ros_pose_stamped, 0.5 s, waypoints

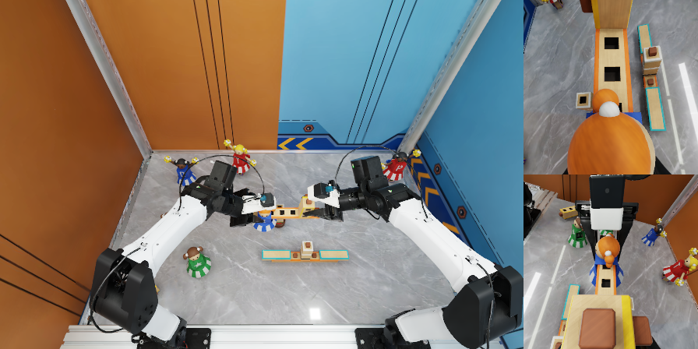R 294 -65 252, 15 86 -48, 96 -1 29, 43. L 305 66 190, 18 -69 -70, -97 1 -25, 40. Camera -122 63 883, 64 0 -77, 0 -100 0
right_pose: {position: {x: 0.2944, y: -0.0651, z: 0.2523}, orientation: {x: -0.557, y: -0.656, z: -0.440, w: 0.257}}
right_gripper: {position: 0.0430}
left_pose: {position: {x: 0.3054, y: 0.0661, z: 0.1898}, orientation: {x: 0.615, y: -0.687, z: 0.345, w: 0.178}}
left_gripper: {position: 0.0400}

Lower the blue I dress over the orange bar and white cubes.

right_pose: {position: {x: 0.2945, y: -0.0649, z: 0.2527}, orientation: {x: -0.558, y: -0.654, z: -0.442, w: 0.256}}
right_gripper: {position: 0.0000}
left_pose: {position: {x: 0.3099, y: 0.0327, z: 0.1925}, orientation: {x: 0.619, y: -0.681, z: 0.353, w: 0.171}}
left_gripper: {position: 0.0000}
